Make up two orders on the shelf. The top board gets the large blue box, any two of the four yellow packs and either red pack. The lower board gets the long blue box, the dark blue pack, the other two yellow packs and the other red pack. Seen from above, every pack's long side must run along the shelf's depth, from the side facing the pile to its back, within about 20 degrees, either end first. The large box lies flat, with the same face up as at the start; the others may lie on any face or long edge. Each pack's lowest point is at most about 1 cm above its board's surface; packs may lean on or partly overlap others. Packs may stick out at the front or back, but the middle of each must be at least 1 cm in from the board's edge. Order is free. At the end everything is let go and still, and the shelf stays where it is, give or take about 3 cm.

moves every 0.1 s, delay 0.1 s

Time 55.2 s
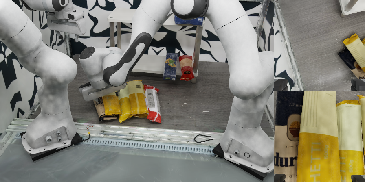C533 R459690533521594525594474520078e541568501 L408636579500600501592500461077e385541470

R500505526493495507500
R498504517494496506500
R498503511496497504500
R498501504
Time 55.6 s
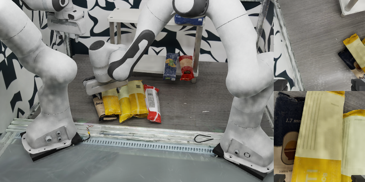C533 R459692543511598518595485528078e544570508 L408636579500600501592500461077e385541470

hold
hold
hold
hold
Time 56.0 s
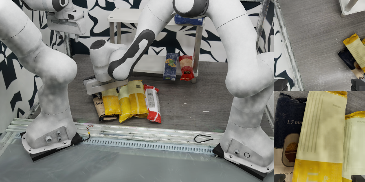C533 R459692543510598517595486529078e545571509 L408636579500600501592500461077e385541470

hold
R500503500
R499506500
R499506500
R499506501
R500506501
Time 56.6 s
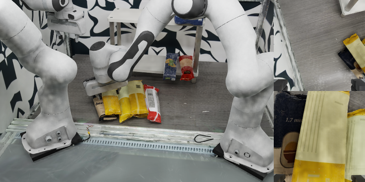C533 R459694543510598517595485529078e544572509 L408636579500600501592500461077e385541470

R499506500
R499506500
R499506500
R500506501
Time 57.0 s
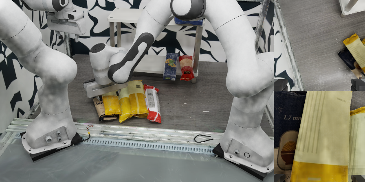C533 R459696543510598517595485529078e543573509 L408636579500600501592500461077e385541470

R500508501
R500500500
R500500500
hold
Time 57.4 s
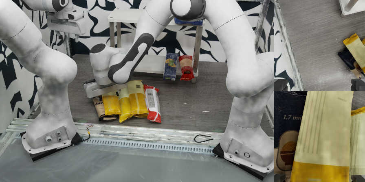C533 R458696543510598517595486529078e543574510 L408636579500600501592500461077e385541470

hold
R501503500
R501504500
R491504501
R481504503
R472504505
R471505505
R473505505
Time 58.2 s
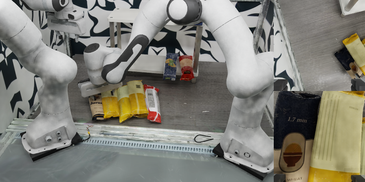C533 R450696545509598517595486529078e539578510 L408636579500600501592500461077e385541470

R475505505
R484498503
R493491501
R496494484501499504500
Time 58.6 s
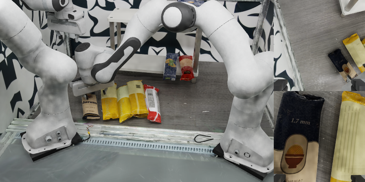C533 R442696546510598517595486529077e535584509 L408636579500600501592500461077e385541470

R495499468503499509500
R495507458504499512500
R496507461505499512500
R498502482503499507500e497491487
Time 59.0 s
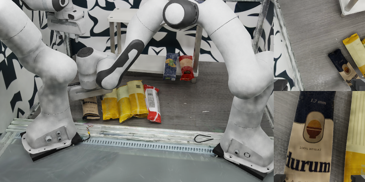C533 R439696533497598521595497530077e535579506 L408636579500600501592500461077e385541470

R501499495e498495492
R501498504
R500499502
hold
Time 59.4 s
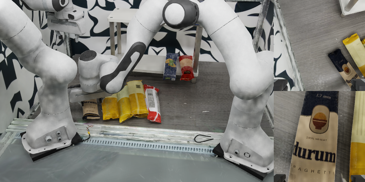C533 R439696531493597522595499530077e534577503 L408636579500600501592500461077e385541470

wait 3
R498501499500503500500
R495502498501506500500
R495502498501505500500
R494503498501504500500
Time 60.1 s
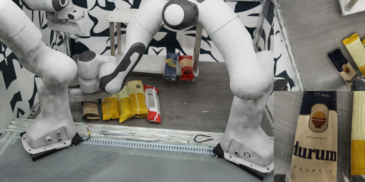C533 R438696530494597523597500526077e534578502 L408636579500600501592500461077e385541470

R496505500500505500500
R496504501500504500500
R497505500
R499506500
